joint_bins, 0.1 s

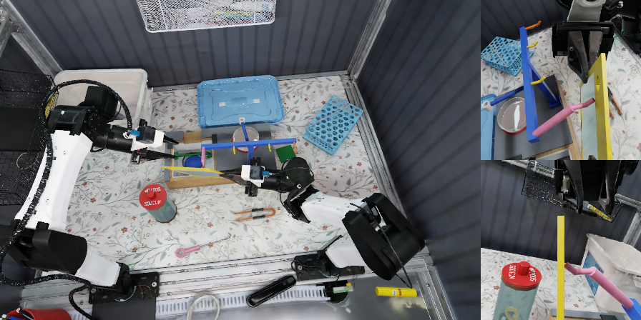R joints 31 79 22 67 -49 -11, 228 -23 241, 18 98 12, 93 -21 30, 5. L joints -11 94 99 -84 62 95, 274 98 315, -8 -88 -46, -93 23 -28, 30. Camera -91 -49 923, 46 -3 -89, -10 -99 -2

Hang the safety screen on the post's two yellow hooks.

128 128 128 127 128 128 0 128 126 125 128 128 129 82
